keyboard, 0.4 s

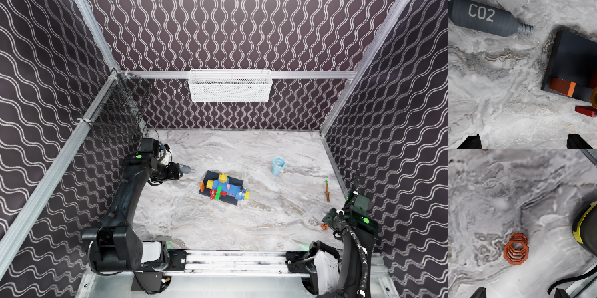R 441 778 223, 25 94 24, 69 0 -72, 48. L -221 702 406, 24 91 34, 97 -26 0, 65. Camera 890, 0 79 62, 100 0 0

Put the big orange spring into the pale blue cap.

R> a3 f8 w4 z2
